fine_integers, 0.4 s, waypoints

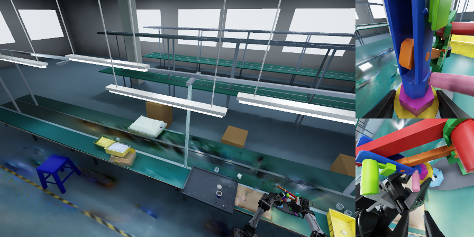R 328 -158 191, 68 30 -66, -25 -75 -61, 23. L 416 -143 125, 48 -87 -13, -88 -48 -5, 61. Camera -861 589 1754, 80 25 -54, 30 -95 0
32756,-15769,19142,-23865,6429,-8639,2318,41649,-14299,12544,16709,-10457,15140,6077

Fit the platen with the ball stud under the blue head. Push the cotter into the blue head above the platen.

32841,-15844,19179,-23905,6506,-8648,2317,41545,-14365,12229,16774,-10357,14895,5258
